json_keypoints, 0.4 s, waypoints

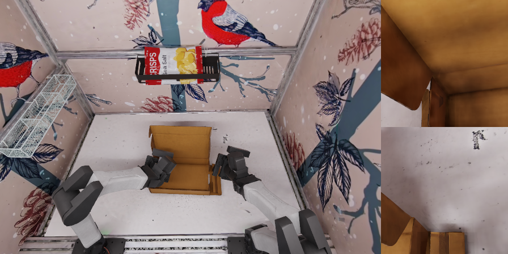R 298 -201 65, 75 19 -64, -5 -94 -34, 67. L 313 111 27, 73 16 -66, -8 -94 -32, 74. Camera -127 -76 887, 65 1 -76, 0 -100 -2
{"right": {"points": [208.7, -224.3, 141.3, 300.5, -160.4, 79.7, 295.8, -242.2, 49.6]}, "left": {"points": [225.1, 91.7, 106.4, 309.0, 67.0, 11.8, 316.9, 155.3, 42.2]}}

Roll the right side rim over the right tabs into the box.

{"right": {"points": [200.9, -215.9, 110.4, 289.8, -149.2, 47.2, 284.9, -231.0, 15.2]}, "left": {"points": [224.3, 92.5, 105.9, 306.5, 68.0, 9.7, 315.2, 156.3, 40.6]}}
